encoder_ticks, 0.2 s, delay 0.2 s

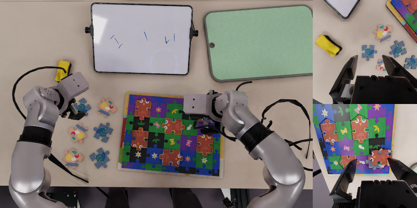R joints -83 -54 77 14 28 37 63, 317 -129 38, 1 30 -95, 99 -11 -3, 78. L joints -83 60 -79 40 -36 35 -65, 354 227 53, 16 -23 -96, -81 -59 1, 63. Camera 151 -1 859, 24 0 -97, -2 -100 -1
1106,1433,2922,2207,2371,2464,2765,78,1100,2733,1153,2504,1640,2445,1308,63

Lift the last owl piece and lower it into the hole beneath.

1092,1486,2932,2326,2344,2405,2795,77,1100,2733,1153,2504,1640,2445,1308,63
